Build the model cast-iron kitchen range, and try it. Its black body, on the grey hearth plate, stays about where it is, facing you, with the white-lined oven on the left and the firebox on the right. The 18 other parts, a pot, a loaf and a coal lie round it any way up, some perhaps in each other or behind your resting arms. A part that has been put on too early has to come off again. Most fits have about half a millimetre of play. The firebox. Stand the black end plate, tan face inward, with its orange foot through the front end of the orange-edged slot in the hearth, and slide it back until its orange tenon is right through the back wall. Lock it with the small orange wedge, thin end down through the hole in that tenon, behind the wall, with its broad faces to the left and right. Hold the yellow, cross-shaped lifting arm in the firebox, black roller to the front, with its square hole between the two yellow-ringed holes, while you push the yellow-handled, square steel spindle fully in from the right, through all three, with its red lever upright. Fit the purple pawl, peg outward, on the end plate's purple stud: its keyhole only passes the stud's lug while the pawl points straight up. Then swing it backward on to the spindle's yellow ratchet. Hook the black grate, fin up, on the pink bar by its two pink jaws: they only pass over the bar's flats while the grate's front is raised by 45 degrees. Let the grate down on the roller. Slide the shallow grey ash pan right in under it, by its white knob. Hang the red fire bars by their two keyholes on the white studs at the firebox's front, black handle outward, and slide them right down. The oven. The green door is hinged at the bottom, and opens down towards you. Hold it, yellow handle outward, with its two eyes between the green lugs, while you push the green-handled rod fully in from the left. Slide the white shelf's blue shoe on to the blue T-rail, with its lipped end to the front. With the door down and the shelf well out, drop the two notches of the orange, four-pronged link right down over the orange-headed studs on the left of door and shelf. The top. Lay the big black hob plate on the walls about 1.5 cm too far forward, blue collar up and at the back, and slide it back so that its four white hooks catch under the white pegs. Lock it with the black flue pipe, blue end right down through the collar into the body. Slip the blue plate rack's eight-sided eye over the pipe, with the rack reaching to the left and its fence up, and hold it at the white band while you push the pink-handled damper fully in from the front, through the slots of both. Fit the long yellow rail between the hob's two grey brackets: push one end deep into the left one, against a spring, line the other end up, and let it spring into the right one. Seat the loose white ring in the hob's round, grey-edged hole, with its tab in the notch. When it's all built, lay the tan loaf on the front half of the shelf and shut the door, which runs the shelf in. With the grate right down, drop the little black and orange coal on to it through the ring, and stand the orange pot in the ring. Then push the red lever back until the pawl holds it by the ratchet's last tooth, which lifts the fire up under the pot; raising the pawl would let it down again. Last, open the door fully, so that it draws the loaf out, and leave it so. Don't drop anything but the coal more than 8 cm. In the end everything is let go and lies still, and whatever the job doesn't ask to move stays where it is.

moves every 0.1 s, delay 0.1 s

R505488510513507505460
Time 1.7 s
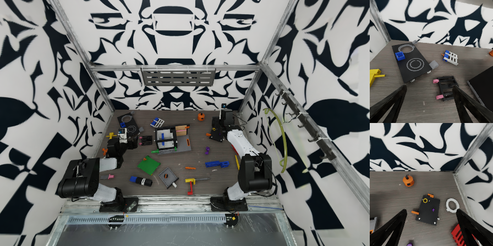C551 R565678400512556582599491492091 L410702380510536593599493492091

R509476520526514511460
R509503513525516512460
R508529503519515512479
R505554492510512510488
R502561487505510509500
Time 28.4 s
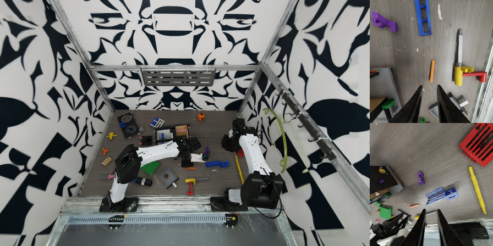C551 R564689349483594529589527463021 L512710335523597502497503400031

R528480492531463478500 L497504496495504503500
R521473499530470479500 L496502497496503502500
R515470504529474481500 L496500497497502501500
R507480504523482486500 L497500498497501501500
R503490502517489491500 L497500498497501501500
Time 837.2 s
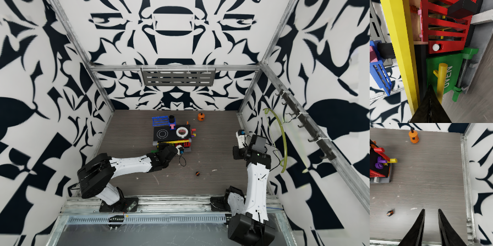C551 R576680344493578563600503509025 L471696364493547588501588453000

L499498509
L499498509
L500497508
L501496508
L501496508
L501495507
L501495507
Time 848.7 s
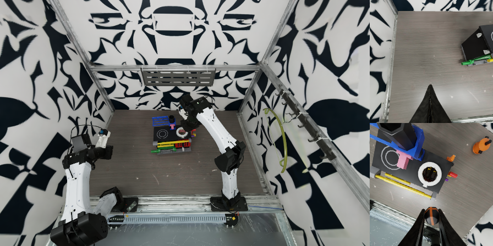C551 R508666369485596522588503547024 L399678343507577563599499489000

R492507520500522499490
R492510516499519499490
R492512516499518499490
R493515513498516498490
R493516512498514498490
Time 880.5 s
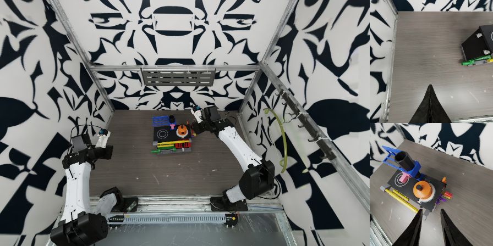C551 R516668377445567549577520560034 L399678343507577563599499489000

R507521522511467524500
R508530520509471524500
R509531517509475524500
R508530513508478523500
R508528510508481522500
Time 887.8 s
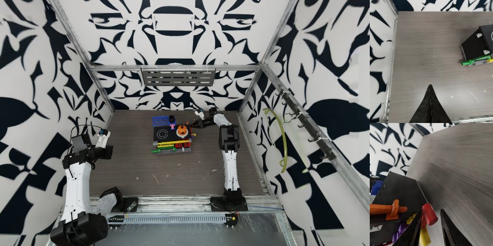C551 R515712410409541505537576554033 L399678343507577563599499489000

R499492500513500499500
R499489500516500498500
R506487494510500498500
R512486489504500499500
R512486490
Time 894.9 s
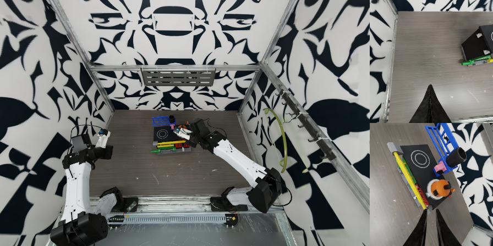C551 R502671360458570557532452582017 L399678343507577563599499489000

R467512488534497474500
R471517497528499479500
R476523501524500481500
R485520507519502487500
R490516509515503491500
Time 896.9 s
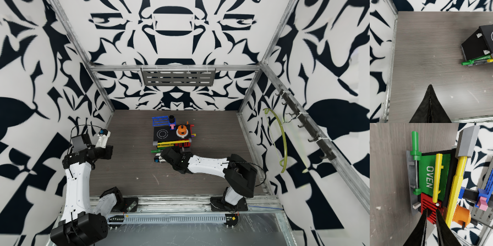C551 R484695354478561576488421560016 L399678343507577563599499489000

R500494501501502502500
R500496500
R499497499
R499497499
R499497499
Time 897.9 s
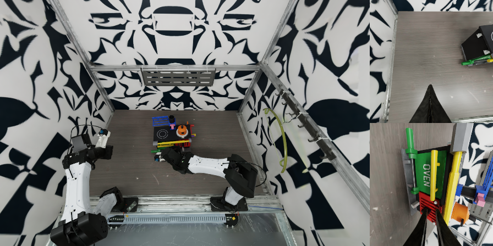C551 R485694355479559578491420559016 L399678343507577563599499489000

R498499500
R498499500
hold
hold
hold
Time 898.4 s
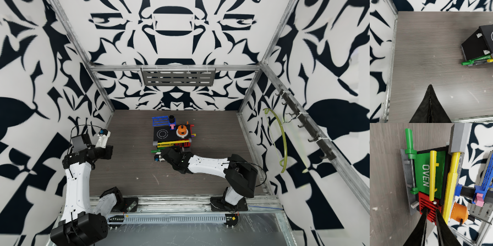C551 R485694355479559578491420559016 L399678343507577563599499489000

hold
R496503506501499501500
R492505513502498502500
R492505513502498502500
R493510514501499500500
R494514513
R495516513
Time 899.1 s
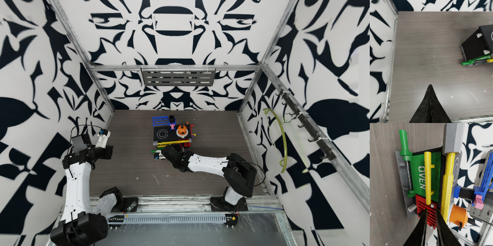C551 R484694358477558578493419558016 L399678343507577563599499489000

R496513510
R496511509501500498500
R496511508
R496512510
R498513510
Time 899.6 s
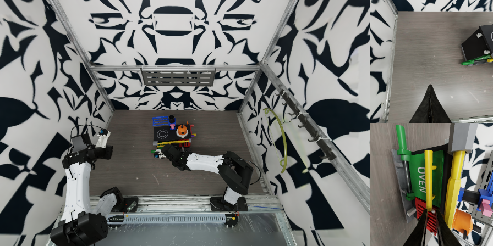C551 R483696361478558578493419558016 L399678343507577563599499489000

R498513511500500498500
R497511508
R497510507
R497510507
R497510507
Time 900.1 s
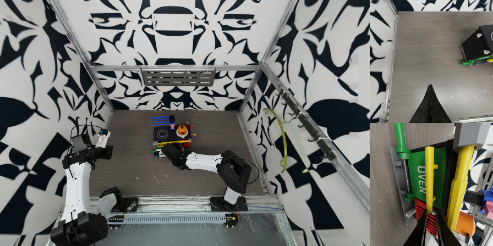C551 R483697362479559578492419558016 L399678343507577563599499489000

R497510507
R497510507
R497510507
R497510507
R497510507
R497508501504501500500
R497506494508503502500
R499510487510503502500
R501514482511503502500
R504519480510503501500
R506519481510503502500
R506520483511503502500
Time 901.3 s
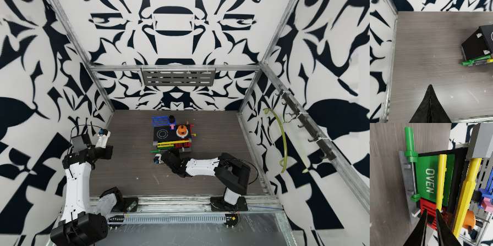C551 R483700356477551583493414551016 L399678343507577563599499489000

R505523484510503501500
R505526486510503500500
R505526488510503500500
R506526490509502500500
R506524492508502499500
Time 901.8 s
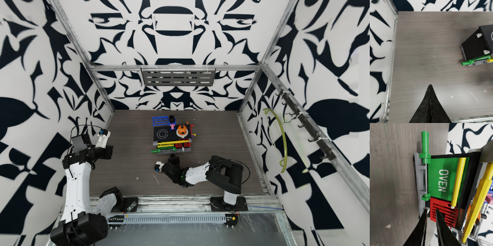C551 R483709349477543587494410543016 L399678343507577563599499489000

R505521494507501499500
R505514496506501499500
R506513497505501499500
R507513497505501499500
R507516496504501498500
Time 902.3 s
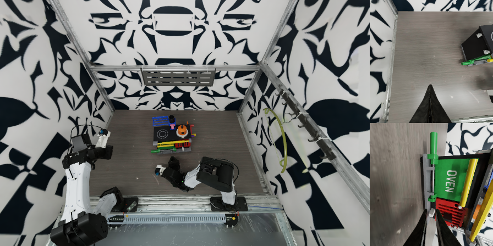C551 R483714348476537590496407537016 L399678343507577563599499489000

R508518495503501496500
R508517496503501496500
R508516496503501497500
R509516496503501496500
R509514496502501496500
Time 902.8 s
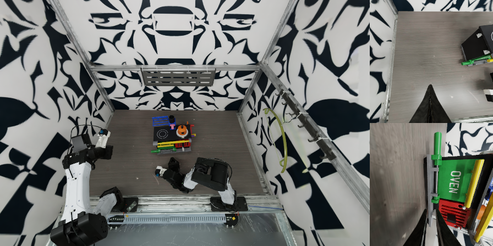C551 R482717348476535591497406535016 L399678343507577563599499489000

R509510496502501496500
R509509497502501496500
R509510496502501496500
R509510496501501496500
R508510497501501496500
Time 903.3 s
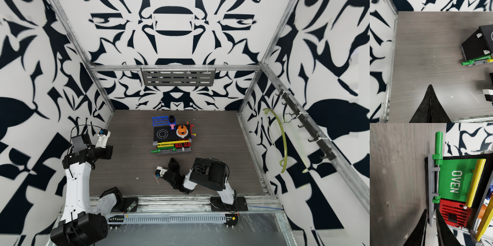C551 R483718347476534591496406534016 L399678343507577563599499489000

R505504499
R502501500
hold
hold
hold
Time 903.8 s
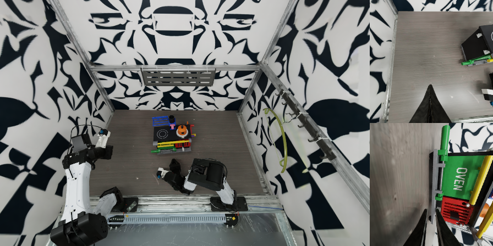C551 R485720347478533592494406533016 L399678343507577563599499489000

hold
R505500493499501499500
R509500488499502498500
R509499489
R506494490
R504488491500502503500
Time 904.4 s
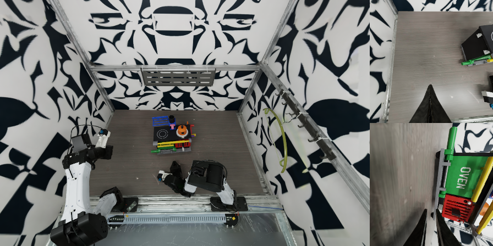C551 R486722343479535591490406533016 L399678343507577563599499489000

R502487490500501504500
R502489493500501504500
R502491495500501503500
R502491495500502503500
R502490493500501503500
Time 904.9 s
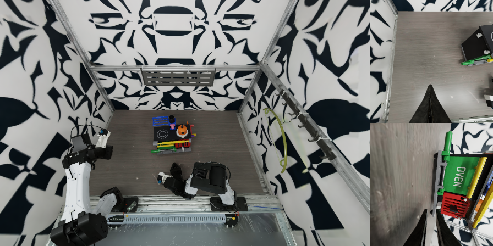C551 R486720340478534591491406533016 L399678343507577563599499489000

R501489492499501503500
R502490494499501503500
R503491497499501503500
R503493499
R503494500
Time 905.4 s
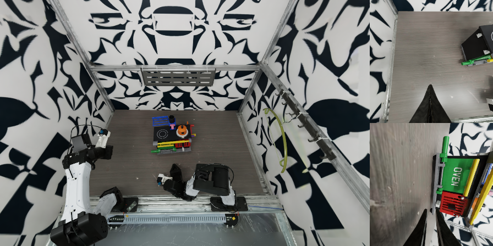C551 R486718337477534591491406533016 L399678343507577563599499489000

R501494500
R501493500500502503500
R501493500
R500494501
R500496501
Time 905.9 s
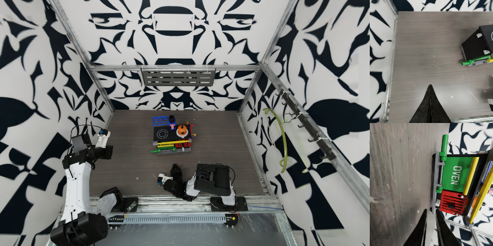C551 R487717337478534591493406533016 L399678343507577563599499489000

hold
hold
hold
R498499501
R498499500
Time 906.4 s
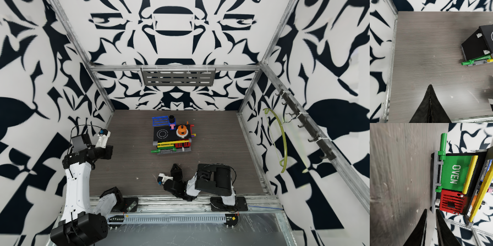C551 R487717337478534591494406534016 L399678343507577563599499489000

R498499500
R498499500
R498499500
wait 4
R504501500498499494500
R509501499496498488500
R508497500492496486500
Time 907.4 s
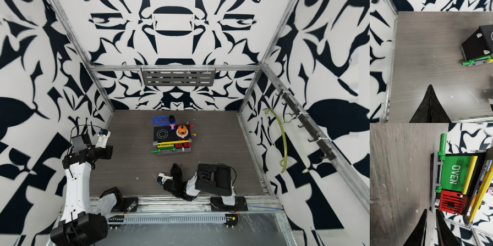C551 R487717337479535591492406534016 L399678343507577563599499489000

R506495500489495485500
R499487506486495489500
R496481513485496492500
R495479520485497496500
R496481522484497497500
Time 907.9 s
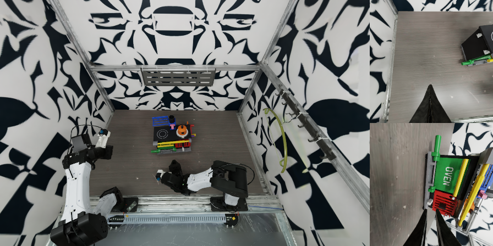C551 R486707341479544587486410542016 L399678343507577563599499489000

R497488522485497497500
R498491521486497497500
R498493519488497498500
R499492518490497499500
R498493516493497500500
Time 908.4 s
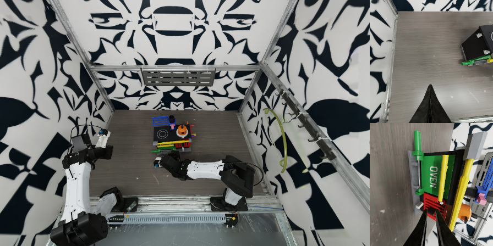C551 R484698351480555581491416554016 L399678343507577563599499489000

R497494514494497501500
R498498512496497500500
R499500512497498499500
R500503508497498499500
R499505504498497498500
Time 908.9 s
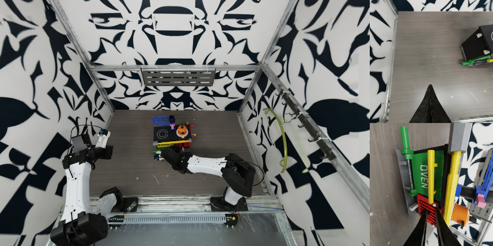C551 R485694357479557580494418557016 L399678343507577563599499489000

R498506501498497498500
R497506501498497498500
R498506501498497498500
R497506501498497498500
R498506501498498498500
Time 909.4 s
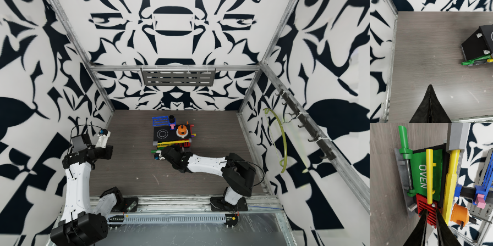C551 R485694358479557579493418557016 L399678343507577563599499489000

R499505501
R499504501
R500503500
R500501500
hold
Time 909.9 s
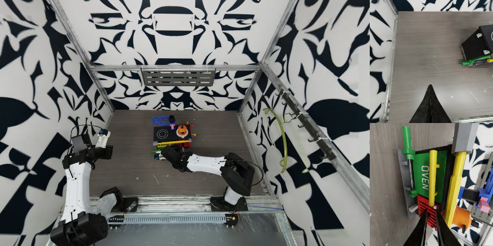C551 R484696358478559578491419559016 L399678343507577563599499489000

hold
hold
R497502504500500501500
R495504509501499501500
R495503508
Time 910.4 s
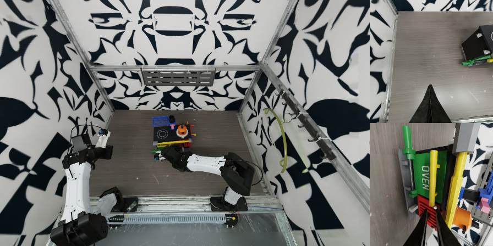C551 R484696358479559578491420559016 L399678343507577563599499489000

R495502509
R495501508
R495501509501500502500
R496502509
R495502509
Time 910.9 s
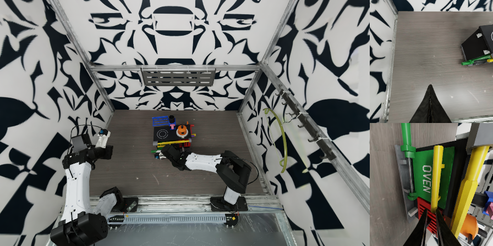C551 R484699361480560577490420559016 L399678343507577563599499489000

R496503508
R497503507501501502500
R497501504
R497500502
R498499501
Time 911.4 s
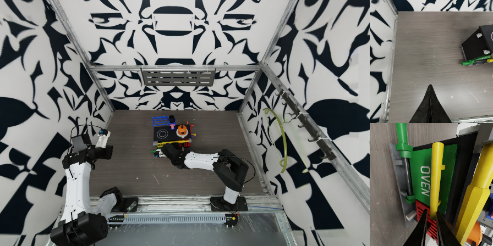C551 R483700364480560578490420559016 L399678343507577563599499489000

R498499501
R498499501
R498499501
hold
hold
hold
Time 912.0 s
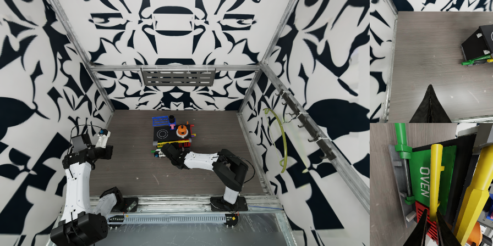C551 R483700364480559578491420559016 L399678343507577563599499489000

hold
hold
hold
R501501500500500500493
R501501500500500500493
hold
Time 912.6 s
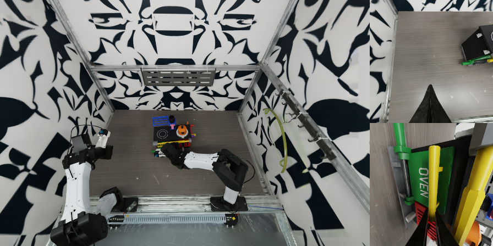C551 R482700364479559578492419559012 L399678343507577563599499489000

hold
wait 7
R501500497501500500500
R500499494503500500500
R500499491504501501500
R502499491504501501500
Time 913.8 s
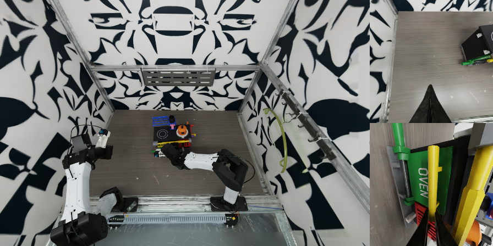C551 R482700364479557579493418557012 L399678343507577563599499489000

R502500489503501500500
R502501487503500500500
R502502486
R502502485502500499500
R503503484
